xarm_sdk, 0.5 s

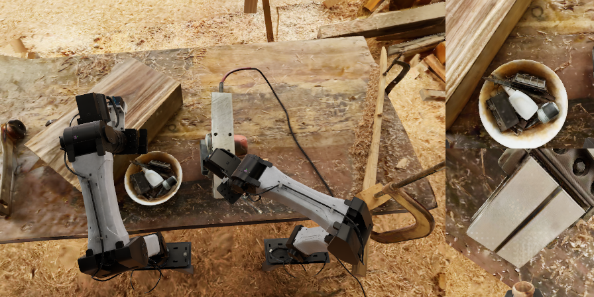R 178 -21 156, 23 10 -97, 68 -73 8, 14. L 273 272 297, 45 -1 -89, -1 -100 1, 95. Camera -105 10 971, 46 -1 -89, -4 -100 -1
right.set_servo_cartesian([177.9, -20.9, 156.2, 175.3, -13.7, 44.1])
right.set_gripper_position(127)
left.set_servo_cartesian([272.8, 272.5, 297.1, 179.6, -26.8, -0.3])
left.set_gripper_position(850)

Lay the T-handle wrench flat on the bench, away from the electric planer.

right.set_servo_cartesian([213.8, -97.9, 148.9, 174.1, -15.5, 27.9])
right.set_gripper_position(0)
